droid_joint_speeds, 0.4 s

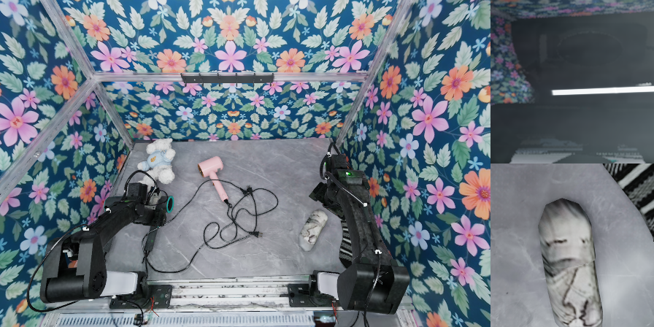R joints -6 74 73 -76 8 38, 249 -354 187, 19 -19 -96, -70 -71 0, 89. L joints 4 80 40 -31 4 10, 277 318 32, 31 -3 -95, -12 -99 -1, 71. Camera -109 -48 883, 62 -1 -78, -1 -100 1

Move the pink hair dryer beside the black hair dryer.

[0.00, 0.00, 0.00, 0.00, 0.00, 0.00, 0.06, -0.01, -0.15, 0.18, -0.35, 0.00, -0.01, 0.25]
